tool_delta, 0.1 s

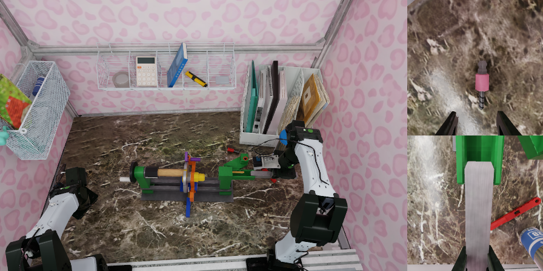R 263 820 394, -21 98 -1, 2 2 100, 20. L -473 928 308, -34 93 15, 49 4 87, 42. Camera 979, 0 82 57, 100 0 0

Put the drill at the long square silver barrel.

R496499498499500501480 L510505499496501498501
